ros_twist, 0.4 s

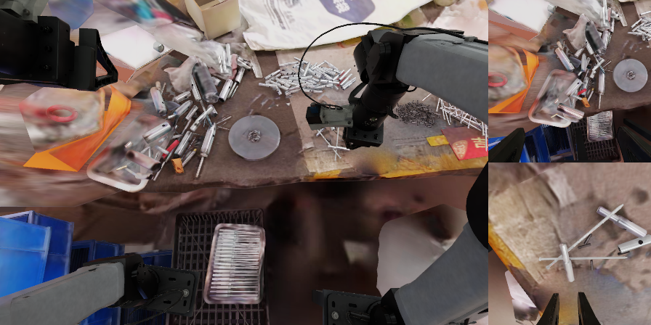R 350 -179 44, -2 -2 -100, 99 -13 -2, 20. L 276 274 301, 48 0 -88, -1 -100 -1, 92. Camera 53 1 545, 40 10 -91, 12 -99 -6

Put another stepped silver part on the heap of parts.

right_twist: {linear: {x: 0.004, y: 0.022, z: -0.036}, angular: {x: 0.00, y: 0.01, z: 0.36}}
right_gripper: {position: 0.020}
left_twist: {linear: {x: 0.000, y: 0.000, z: 0.000}, angular: {x: 0.00, y: 0.00, z: 0.00}}
left_gripper: {position: 0.092}
